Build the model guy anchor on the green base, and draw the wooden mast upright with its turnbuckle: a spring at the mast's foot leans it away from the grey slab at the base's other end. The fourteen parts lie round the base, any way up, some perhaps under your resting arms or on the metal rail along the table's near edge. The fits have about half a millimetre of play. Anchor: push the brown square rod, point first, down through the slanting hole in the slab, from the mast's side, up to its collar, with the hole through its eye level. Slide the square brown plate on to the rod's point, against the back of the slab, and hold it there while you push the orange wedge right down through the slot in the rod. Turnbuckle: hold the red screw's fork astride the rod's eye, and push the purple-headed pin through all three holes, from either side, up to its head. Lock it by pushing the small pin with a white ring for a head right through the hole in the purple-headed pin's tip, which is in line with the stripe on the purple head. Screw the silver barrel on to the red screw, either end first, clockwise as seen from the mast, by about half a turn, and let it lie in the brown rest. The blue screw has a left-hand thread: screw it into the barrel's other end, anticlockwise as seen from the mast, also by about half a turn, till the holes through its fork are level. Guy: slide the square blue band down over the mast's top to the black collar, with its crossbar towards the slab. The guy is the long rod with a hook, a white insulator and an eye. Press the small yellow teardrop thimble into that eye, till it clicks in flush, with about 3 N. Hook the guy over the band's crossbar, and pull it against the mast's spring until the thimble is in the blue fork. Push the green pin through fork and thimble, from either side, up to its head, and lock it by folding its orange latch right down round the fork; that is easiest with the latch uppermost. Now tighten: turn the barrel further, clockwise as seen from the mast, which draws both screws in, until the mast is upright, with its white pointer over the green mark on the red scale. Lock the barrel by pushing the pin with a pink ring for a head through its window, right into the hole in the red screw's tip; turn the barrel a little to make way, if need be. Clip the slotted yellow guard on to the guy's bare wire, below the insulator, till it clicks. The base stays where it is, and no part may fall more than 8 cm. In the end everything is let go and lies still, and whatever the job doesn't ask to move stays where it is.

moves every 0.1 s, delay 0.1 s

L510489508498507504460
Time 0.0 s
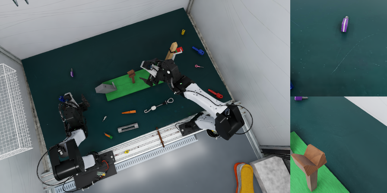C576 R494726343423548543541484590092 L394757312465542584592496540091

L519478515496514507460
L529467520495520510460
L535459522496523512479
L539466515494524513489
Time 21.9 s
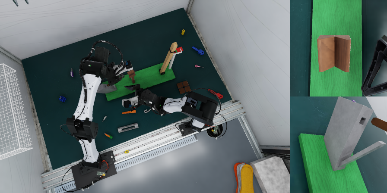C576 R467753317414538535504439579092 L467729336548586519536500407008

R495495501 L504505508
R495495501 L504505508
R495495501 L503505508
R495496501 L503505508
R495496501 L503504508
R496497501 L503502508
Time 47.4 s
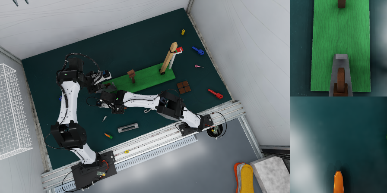C576 R453771300477597500502501600011 L441737328549585521537502407042

R525484490505494500491 L521492493487482502500
R517481495511487501491 L522489492485479503500
R505478501515482502491 L518485492486476504500
R504480500517478500491 L515482492487474505500
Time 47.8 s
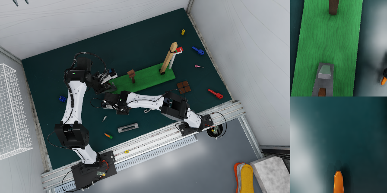C576 R462771300483599503499497600011 L449737326547587515548490413038

R506481500518476498491 L514482490487473505500
R508480501518475497491 L514480490488473506500
R510479503518475496491 L514477489489473506500
R510478504518475496491 L514475489490472507500
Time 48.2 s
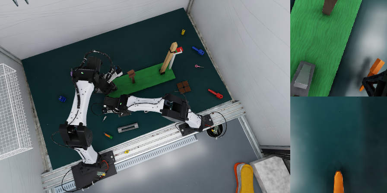C576 R463771300486598514477483596011 L456736323540591510566479427038

R510478503518475495491 L513476487491472507500
R511478503518475494491 L512476487492471507500
R510478502517476493491 L511476486493471507500
R511477503517476492491 L510473486495470507500
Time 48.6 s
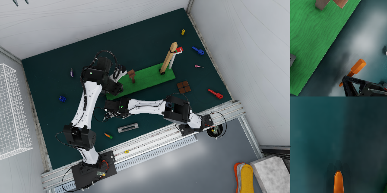C576 R466769301490596526455472585011 L463734319533594506581475448038

R511476504517476491491 L510471486496470507500
R512476504517476491491 L509470485497470507500
R512475504517476490491 L508470485498470507500
R512475503517476489491 L507471484499469507500
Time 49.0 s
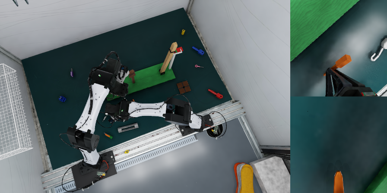C576 R469767303493592538435467569011 L469730315526597505593477471038

R511474503517477489491 L506471484500469507500
R511475503516477488491 L506471484501469507500
R512474504516477487491 L504472486502471507500
R512473504516477487491 L501473487503473506500
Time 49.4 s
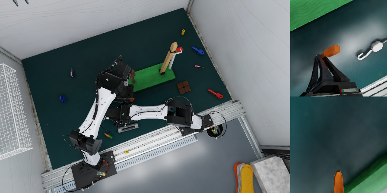C576 R472764304496587549418468548011 L475727309519598505598482496038

R512472504517478486491 L497476491504477505500
R512472503517478486491 L494478493504481504500
R511471503517479485491 L492479497505487503500
R512471504517479484491 L492481500506492502500
